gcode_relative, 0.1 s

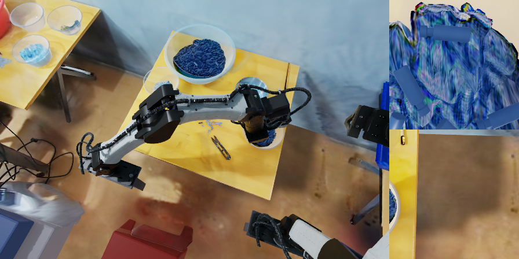R 275 -348 316, 48 3 -88, 3 -100 -1, 94. L 288 -140 46, 11 -28 -95, -86 -51 5, 8. Camera -51 -36 797, 35 13 -93, 35 -94 0

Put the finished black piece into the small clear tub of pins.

T2 G91 G1 X0.1 Y-0.3 Z-3.3 A0.0 B0.0 C0.0 S2.8
